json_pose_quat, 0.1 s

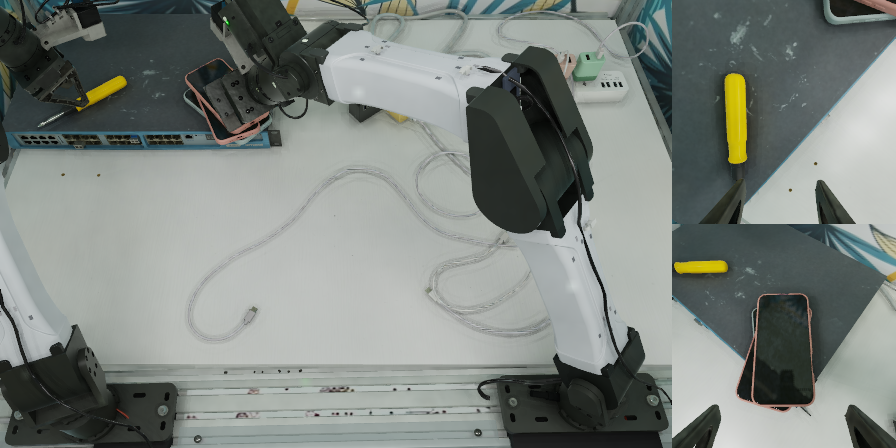R 426 124 143, 56 43 -71, 61 -79 0, 92. L 454 394 126, 18 -27 -95, -77 -63 4, 50. Camera -141 2 714, 51 -1 -86, -2 -100 -1
{"right": {"position": [0.426, 0.124, 0.143], "rotation": [0.123, -0.875, -0.299, -0.359], "gripper": 0.092}, "left": {"position": [0.454, 0.394, 0.126], "rotation": [0.086, 0.893, -0.420, 0.138], "gripper": 0.050}}

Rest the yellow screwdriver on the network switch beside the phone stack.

{"right": {"position": [0.408, 0.104, 0.186], "rotation": [0.126, -0.870, -0.298, -0.372], "gripper": 0.093}, "left": {"position": [0.425, 0.400, 0.156], "rotation": [0.080, 0.890, -0.424, 0.146]}}
